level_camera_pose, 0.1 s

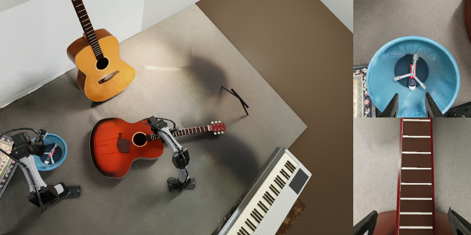R 266 1536 366, 50 86 10, 21 -1 -98, 92. L -507 1453 229, 11 94 32, 95 -1 -30, 34. Camera 1664, 20 93 30, 98 -21 0
R567884341550586510521499402092 L373863307511594532595499470034

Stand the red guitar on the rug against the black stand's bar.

R569888341558581510521498402092 L373863307511594532595499470035
